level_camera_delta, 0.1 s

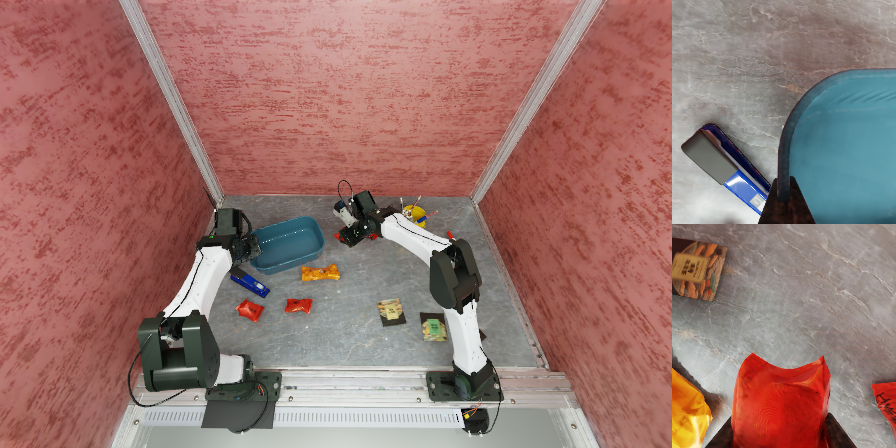R 44 779 570, -40 84 36, 72 5 69, 49. L -266 726 467, -2 86 51, 92 -18 34, 3. Camera 884, 1 78 62, 100 -1 0

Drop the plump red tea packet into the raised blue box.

R505397488503486519458 L500500500500500500497
